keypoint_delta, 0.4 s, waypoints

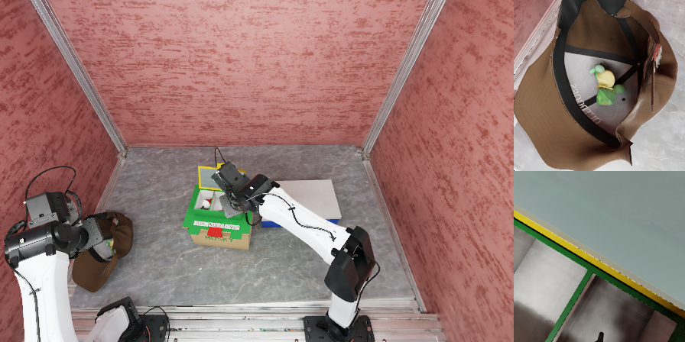R -64 684 431, -23 85 47, 90 0 43, 17. L -457 664 301, -26 87 41, 85 0 53, 41. Camera 892, 1 77 63, 100 -1 0

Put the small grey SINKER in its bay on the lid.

R500500501488500494506501503 L483510509519500499526509506
